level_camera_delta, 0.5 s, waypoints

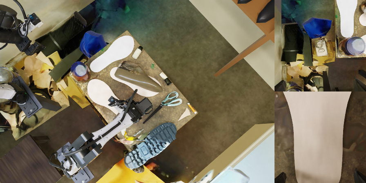R -69 1136 107, -27 94 21, 62 0 78, 92. L -428 866 387, 36 89 29, 61 1 -79, 92. Camera 1165, 0 98 18, 100 0 0

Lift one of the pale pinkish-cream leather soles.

R493516498499501502500 L500500500
